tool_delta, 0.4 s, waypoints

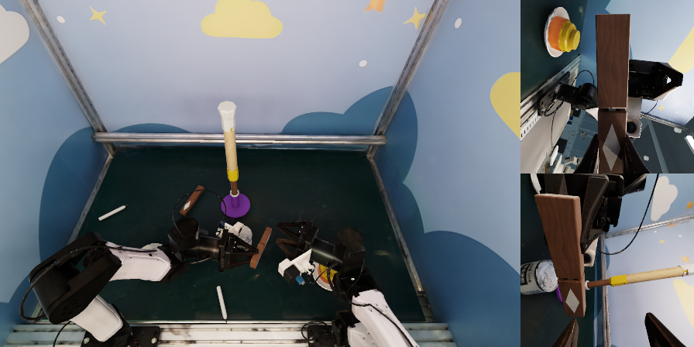R 72 677 347, -87 11 48, 0 -97 24, 62. L -3 702 300, 99 5 -10, 8 -95 30, 23. Camera 885, 2 77 64, 100 -2 0

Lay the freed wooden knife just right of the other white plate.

R499500513498499496499 L489528507492493512490
